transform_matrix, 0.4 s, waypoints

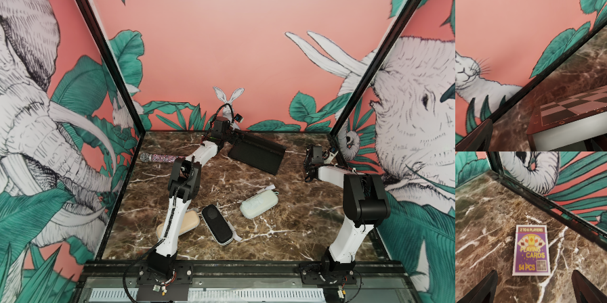R 444 -402 79, 48 -66 -58, -79 -61 3, 77. L 639 27 127, 75 -50 -43, -62 -75 -22, 92. Camera -129 87 894, 63 -2 -78, 0 -100 2
right matrix: 0.379 -0.789 0.483 0.444 -0.442 -0.613 -0.655 -0.402 0.813 0.035 -0.581 0.079; gripper: 0.077
left matrix: 0.212 -0.624 0.752 0.639 -0.432 -0.750 -0.501 0.027 0.877 -0.218 -0.428 0.127; gripper: 0.092

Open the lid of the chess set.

right matrix: 0.371 -0.790 0.488 0.447 -0.455 -0.613 -0.646 -0.401 0.809 0.017 -0.587 0.080
left matrix: 0.214 -0.602 0.769 0.644 -0.419 -0.768 -0.484 0.031 0.882 -0.219 -0.417 0.128; gripper: 0.093
